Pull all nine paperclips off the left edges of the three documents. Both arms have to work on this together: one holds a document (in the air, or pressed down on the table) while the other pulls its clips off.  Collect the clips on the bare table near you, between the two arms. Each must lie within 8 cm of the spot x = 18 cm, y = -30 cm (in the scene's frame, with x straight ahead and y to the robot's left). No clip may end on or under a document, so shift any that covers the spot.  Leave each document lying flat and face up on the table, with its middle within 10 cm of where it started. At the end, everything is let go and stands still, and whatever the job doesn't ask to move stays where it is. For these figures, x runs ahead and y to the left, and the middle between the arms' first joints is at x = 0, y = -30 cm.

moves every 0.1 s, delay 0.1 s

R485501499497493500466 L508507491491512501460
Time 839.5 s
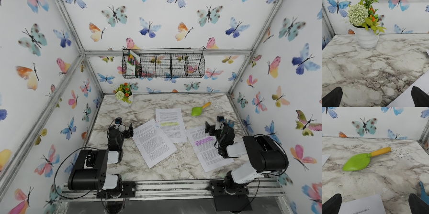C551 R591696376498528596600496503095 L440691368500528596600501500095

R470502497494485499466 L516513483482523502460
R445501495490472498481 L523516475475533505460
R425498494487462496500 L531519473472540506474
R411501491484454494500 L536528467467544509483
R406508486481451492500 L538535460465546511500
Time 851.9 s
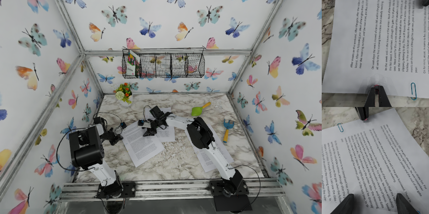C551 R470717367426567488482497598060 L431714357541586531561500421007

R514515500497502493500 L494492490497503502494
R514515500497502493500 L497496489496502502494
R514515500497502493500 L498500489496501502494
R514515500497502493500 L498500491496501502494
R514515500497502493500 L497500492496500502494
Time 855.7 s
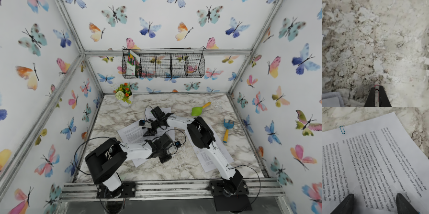C551 R470717367423563487481497598060 L515714326545588515535498406007

R507513500500502494500 L502507501501498499514
R507513500500502494500 L501508500501498500512
R507513500500502494500 L501508500
R507513500500502494500 L500507500
R507513500500502494500 L500505501
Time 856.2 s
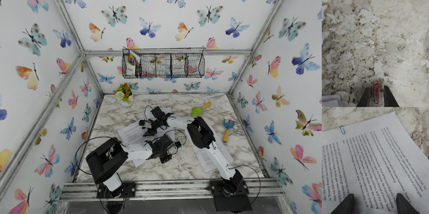C551 R470717367423563487481497598060 L516716326545588516536499407020

R507513500500502494500
R507513500500502494500
R507513500500502494500
R507513500500502494500
R507513500500502494500
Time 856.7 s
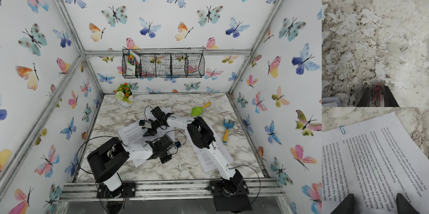C551 R470717367423563487481497598060 L516716327546587518537499407020

R507513500500502494500
R507514500500502494500
R507513500500502494500
R507514500500502494500
R507513500500502494500
R507514500500502494500
R507513500500502494500
R507514500500502494500
R507513500500502494500 L488482501499500500513
R507513500500502494500 L477463502499499500513
R507513500500502494500 L451463506500493499507
R507513500500502494500 L431469510501488498500
R507513500500502494500 L414489508499486500500
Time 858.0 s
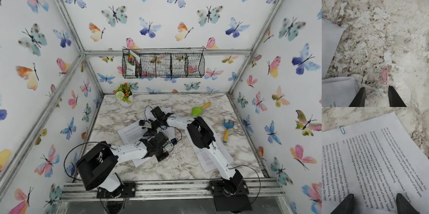C551 R470717367423563487481497598060 L504707330545586523546500411033

R507513501500502494500 L408502504497486502500
R507513500500502494500 L411504504498487501500
R507513500500502494500 L415501504499489500500
R507513500500502494500 L427501502500492499500
R507513500500502494500 L437503500500495498500
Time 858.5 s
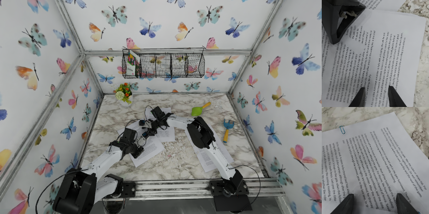C551 R470717367423563487481497598060 L463709335533588534572500431033

R507514500500502494500 L459505497
R507513500500502494500 L476506497501505497500
R507513500500502494500 L493508497501508497500
R507513500500502494500 L499510497501508497500
R507513500500502494500 L501509500503506497500
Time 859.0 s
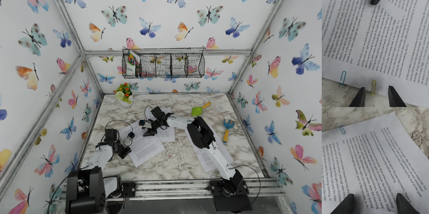C551 R470717367423563487481497598060 L450713333532589532574497433033

R507514500500502494500 L502508503504505498500
R507513500500502494500 L503505505505504498500
R507513500500502494500 L503503506505503498500
R507514500500502494500 L503501506504502497500
R507513500500502494500 L504501505504502497500
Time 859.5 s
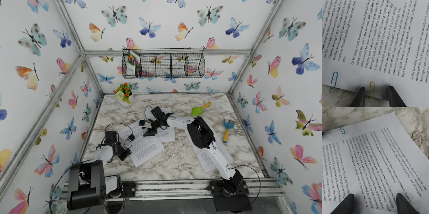C551 R470717367423563487481497598060 L449717333533589532573498431033

R507513500500502494500 L503503501503502497500
R507514500500502494500 L502506498503502498500
R507513500500502494500 L501506497502502499500
R507514500500502494500 L501505497
R507514500500502494500 L500505497
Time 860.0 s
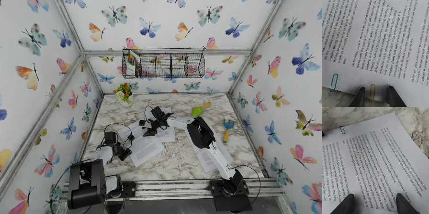C551 R470717367423563487481497598060 L450718333535587534573497432033

R507513500500502495500 L500505497
R507514500500502494500 L500505497
R507513500500502494500 L500505497
R507513500500502494500 L500505498
R507513500500502494500 L500505497
R507513500500502494500 L500505497
R507513500500502494500 L500505497
R507513500500502494500 L500505497
R507513500500502494500 L500505497
R507513500500502494500 L500505497
R507513500500502494500 L498505499
R507514500500502494500 L496505501
R507513500500502494500 L496505501501502501467
R507513500500502494500 L497505501501502501467
R507514500500502494500 L497504501501502502487
R507514500500502494500 L498506497499501502495
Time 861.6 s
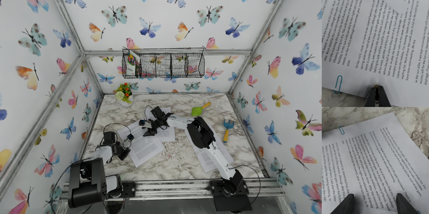C551 R470717367423563487481497598060 L449717334537586535573497431006

R507514500500501494500 L498506497499501502495
R507513500500501494500 L498506497499501502495
R506513500500501494500 L497499498
R507513500500501494500 L496492498
R507514500500501494500 L493492493
R507513500500501495500 L491493488
R507513500500501495500 L488492484
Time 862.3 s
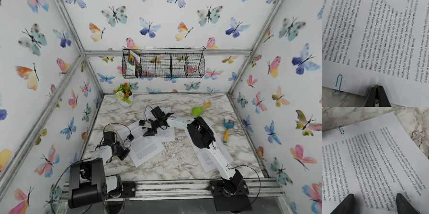C551 R470717367423563487481497598060 L448717333536587534573497431006

R507513500500501494500 L488493481
R507514500500501494500 L490491478
R507513500500501495500 L493488476500504499495
R507513500500502495500 L498484480500505498495
R506513500500501495500 L502481484500505497495
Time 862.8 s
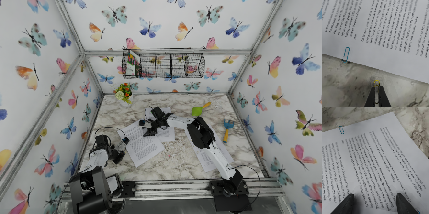C551 R470717367423563487481497598060 L441715326531588535574500433006

R507514500500501495500 L505484491500505496495
R507513500500501494500 L505485497502504497495
R507513500500501494500 L505489500502503497495
R506513500500501495500 L505490502503502497495
R507513500500501495500 L504490503503502497495
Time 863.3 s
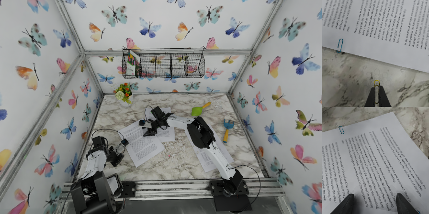C551 R470717367423563487481497598060 L442713323533589531573497431006

R507514500500502494500 L504489504503502497495
R507513500500501494500 L503490504503502498495
R507513500500501495500 L502493503503501498495
R507513500500501495500 L501497500
R507513500500501494500
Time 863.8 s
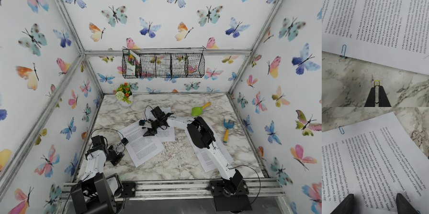C551 R470717367423563487481497598060 L442710325535587534571499430006

R506513500500501494500
R506513500500501495500
R506513500500501495500
R507513500500501495500
R507514500500501495500
R506514500500501495500 L516494499499503501495
R506514500500501495500 L533486498499507501495
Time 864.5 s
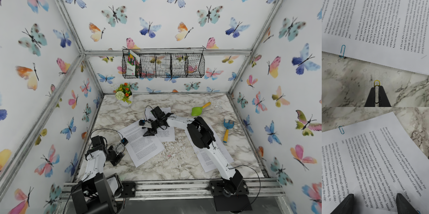C551 R470717367423563487481497598060 L443710324536587534571498429006

R506513500500501495500 L559488496499511501495
R507513500500501495500 L570495495498510501495
R506514500500501495500 L576504495496507501495
R507513500500501495500 L575509499497503501495
R506513500500501495500 L575508505499501502495
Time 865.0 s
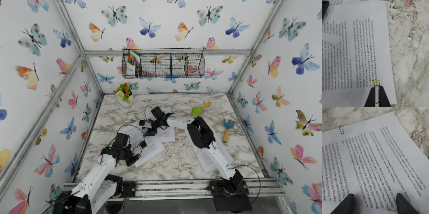C551 R470717367423563487481497598060 L475706319546587519542498409006

R506513500500501495500 L577505512501500501495
R506513500500501495500 L571499520506499499495
R507514500500501495500 L565497523508498496495
R506514500500501495500 L546502521508496496495
R506513500500501495500 L530510518507494497495
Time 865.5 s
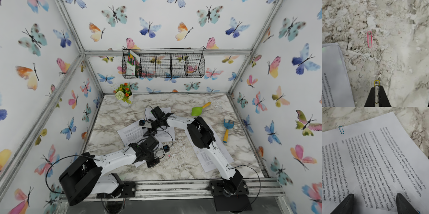C551 R470717367423563487481497598060 L501711318545589509532494405006

R507513500500501495500 L518515515506494498495
R506513500500501495500 L513517513506494498495
R506513500500501495500 L507513511505495499495
R506513500500501495500 L503509509504495499495
R507513500500502495500 L502504508504496499515
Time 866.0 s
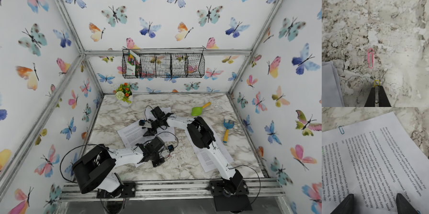C551 R470717367423563487481497598060 L505715320546588512534496406006

R507513500500501495500 L501504507504496500515
R507513500500501495500 L499505505503496501512
R506513500500501494500 L498506505503496501500
R506513500500501494500 L498505504502497501500
R506513500500501495500 L499503503
